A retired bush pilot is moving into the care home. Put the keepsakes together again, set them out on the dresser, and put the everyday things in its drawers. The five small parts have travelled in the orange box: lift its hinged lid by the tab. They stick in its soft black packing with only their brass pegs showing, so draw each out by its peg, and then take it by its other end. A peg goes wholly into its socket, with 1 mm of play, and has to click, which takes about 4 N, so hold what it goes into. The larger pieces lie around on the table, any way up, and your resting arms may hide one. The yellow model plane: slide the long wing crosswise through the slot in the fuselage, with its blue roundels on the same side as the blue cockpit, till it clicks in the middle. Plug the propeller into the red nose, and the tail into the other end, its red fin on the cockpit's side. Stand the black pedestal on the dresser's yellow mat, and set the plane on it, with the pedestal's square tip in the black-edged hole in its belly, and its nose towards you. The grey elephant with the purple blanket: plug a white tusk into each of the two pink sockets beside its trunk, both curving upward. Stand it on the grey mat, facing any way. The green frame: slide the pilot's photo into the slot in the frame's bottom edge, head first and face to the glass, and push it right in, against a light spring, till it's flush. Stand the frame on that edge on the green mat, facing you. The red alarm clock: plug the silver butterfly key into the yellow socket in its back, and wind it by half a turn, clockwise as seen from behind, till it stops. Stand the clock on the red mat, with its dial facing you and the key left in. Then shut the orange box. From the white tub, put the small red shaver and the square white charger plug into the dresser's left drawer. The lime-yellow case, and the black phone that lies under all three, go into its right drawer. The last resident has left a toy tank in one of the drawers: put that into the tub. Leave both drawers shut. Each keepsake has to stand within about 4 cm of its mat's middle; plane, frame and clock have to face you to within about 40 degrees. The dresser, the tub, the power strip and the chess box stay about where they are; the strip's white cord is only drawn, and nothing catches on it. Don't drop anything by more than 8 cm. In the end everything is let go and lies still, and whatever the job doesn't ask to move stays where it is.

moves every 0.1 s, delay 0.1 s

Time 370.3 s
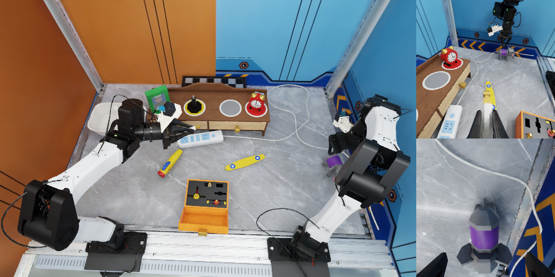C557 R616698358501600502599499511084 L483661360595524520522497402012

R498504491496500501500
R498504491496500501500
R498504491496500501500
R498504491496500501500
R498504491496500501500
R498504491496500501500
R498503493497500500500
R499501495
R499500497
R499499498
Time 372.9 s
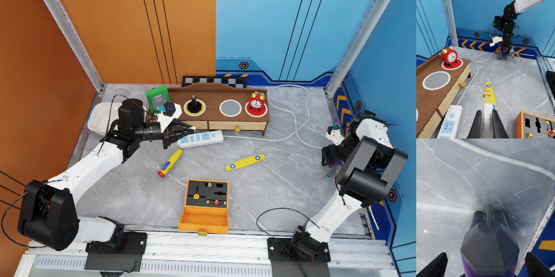C557 R615713354500600499599500511084 L483661360595524520522497402012

R502506503
R502504502
R502502502
R502500502
R502500502
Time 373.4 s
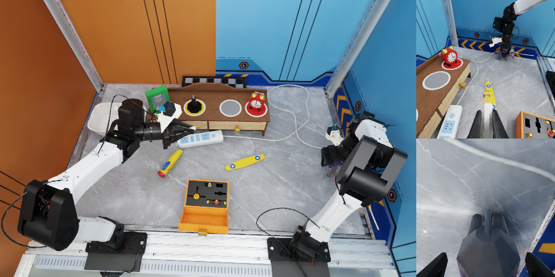C557 R615715354501600500599499511084 L483661360595524520522497402012

R501500502
R501500502
R501500502
R502500502
R502500502
R501500502
R501500502
R501500502
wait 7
R500500500500500500460 L503501499501499501490
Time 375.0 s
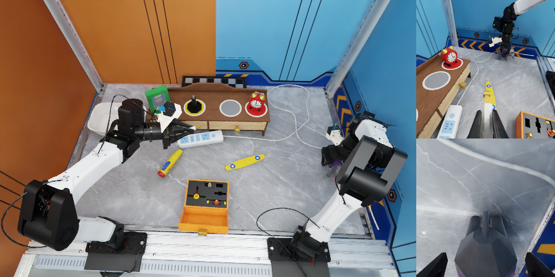C557 R616715355501600500599499511084 L483661360595524520522497402012

R500500500500500500460 L506502498501498503490
R500500500500500501460 L515505494502494508490
R500500500500500500460 L522508491504489513490
R500500500500500500460 L527511490504484518490
R500500500500500500460 L526513493505480521490
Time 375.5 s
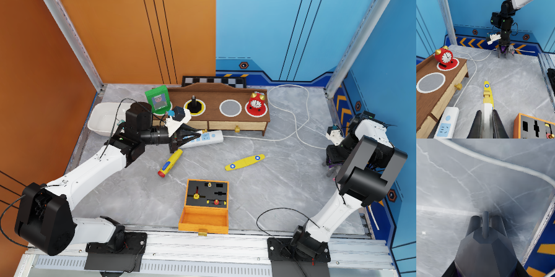C557 R616715355501600500599499511047 L488662356594528521522500402012

R500499500 L522517498505476523490
R500498499 L518520500506474525490
R499488500 L515522501506473525490
R499478500 L513523502506472525490
R488469502500502502490 L512527507505473524490
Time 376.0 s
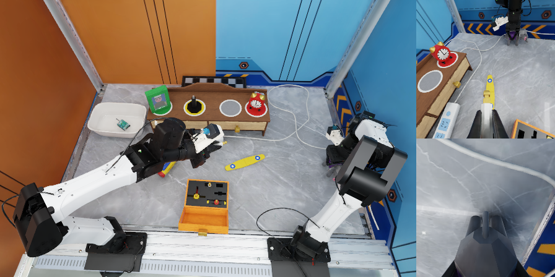C557 R616715355501600500599499511047 L505663345579546540535520408012

R477461506501505504490 L510529509505474522490
R478466505502505503490 L500523513504478517490
R467468506502507505490 L497517516503483511490
R461468505503509506490 L497512519502487507490
R456464507504511506490 L502511520501490505490
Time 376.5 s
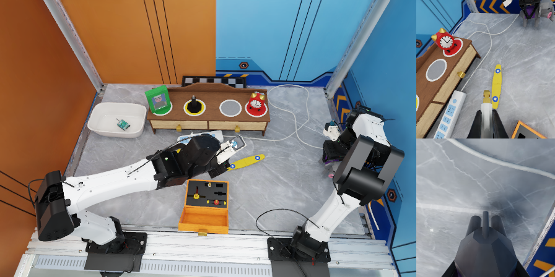C557 R609710356497600497600503506047 L512668343561556556545533417012

R464465507505509505490 L503511516500493504490
R464465507505510505490 L500511511500494503490
R462465507505512506490 L498509508499495502490
R457463507505513507490 L498508508500496502490
R463465507505510506490 L499508508499496502490
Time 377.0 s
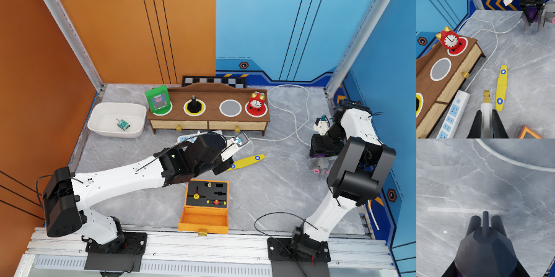C557 R596705358491600497600509496047 L514669346558557559548535419012

R462464506505511506490 L499508507499496502490
R461464506505512506490 L499508507499496502490
R456462506505512507490 L497509507499496502490
R462464505506510507490 L497509507499496502490
R462464505506510508490 L497509507499496502490
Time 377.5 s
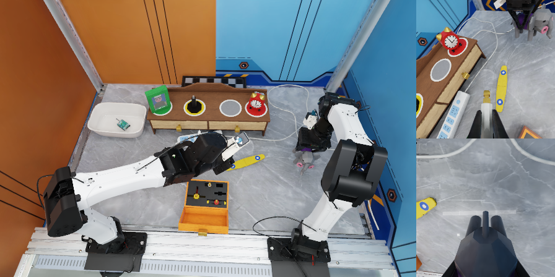C557 R581699361486599499598514486047 L514669346558557559548535420012

R461464504505512508490 L497509506499496502490
R456462505505512508490 L497509506499496502490
R462464505506510507490 L497508506500497502490
R460463504506510508490 L497507506500497502490
R460463504505511509490 L497507505500497502490
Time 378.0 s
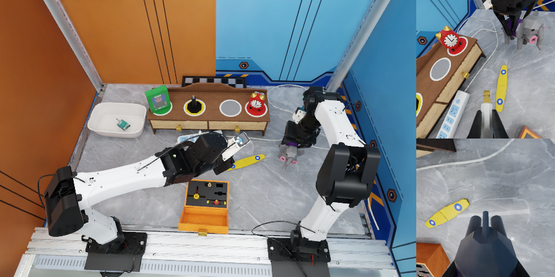C557 R567694364480598502595519476047 L514670346557557559548535420012

R455461505505512510490 L497506505500497502490
R462464504506510509490 L497506505500497502490
R460463503506511510490 L498506505500497502490
R461462503506512510490 L498507505500497502490
R459461506506511510490 L498507505500497502490
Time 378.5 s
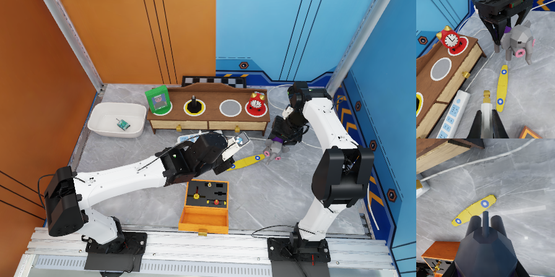C557 R554689365475597504591525466047 L514670347557557560549535420012

R461461506507510510490 L498506505500497502490
R466463506507509509490 L498506504
R472467504507508509490 L498505504
R476467504507507508490 L498505504
R479468505507505508490 L498505504
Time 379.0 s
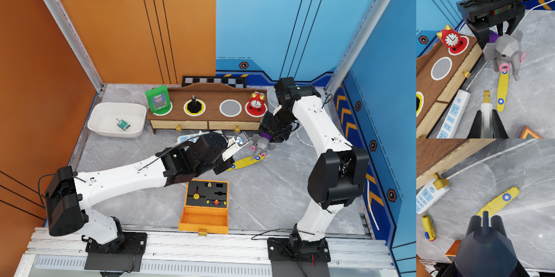C557 R543685366471595506585529456047 L514670347556557560549536420012

R481467506508504507490 L498505504
R482468506508503507490 L498505504
R483471504508503507490 L498505503
R483472504508502507490 L498504502
R486473504508502506490 L499502502
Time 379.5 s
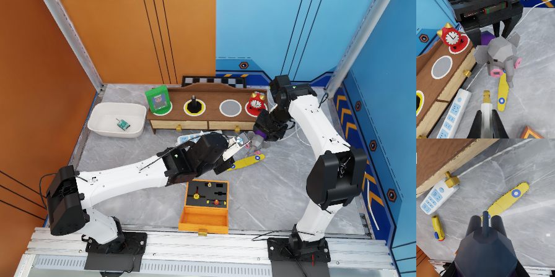C557 R539683367469595508582531452047 L514671347555558561549536421012

R487472504508501506490
R487472505508501506490
R488472505509500506490
R490473505509500506490
R491474504508500506490
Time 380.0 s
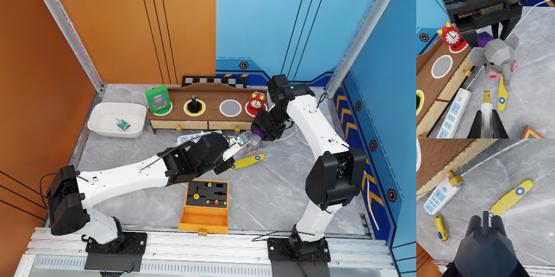C557 R537682367469595509581531451047 L514671348554558561550536421012

R491474504508500506490
R491474504508499506490
R492474504508499505490
R492474504509499505490
R492474504509499505490
R492475504508499505490
R492475504508499505490
R492475504508499505490
R492475504508499505490
R492475504508499505490
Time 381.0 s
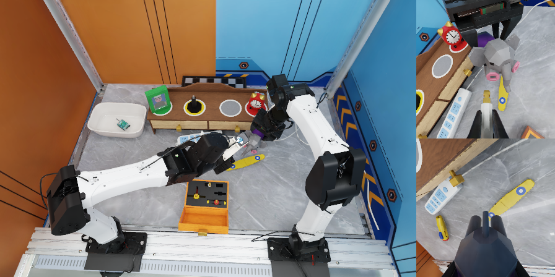C557 R537682367468594509581532450047 L513671348554558561550536421012

R493477503508499505490
R495482501506499504490
R497490501504500503490
R498496502
R498499503
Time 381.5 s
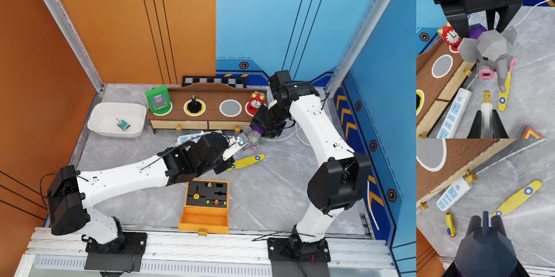C557 R535676368465592514580538453047 L513671348554558561550536421012

R499499502
R499499502
R499499502
R499499502
R499499502
R499499502
R499499502
R499499502
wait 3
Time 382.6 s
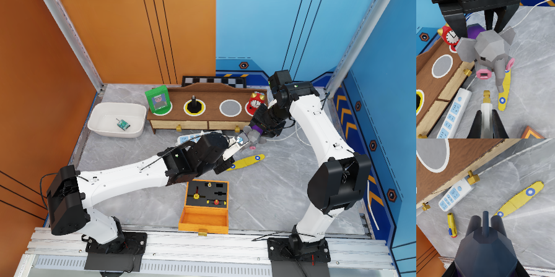C557 R535676368464592515579539453047 L513671348554558561550536421012

hold
L503500503500500499490
L509500509500500497490
L512500512501500497490
L511498509501500497490
L508495503501501496490
L506493500501501496490
L505493500501501496490
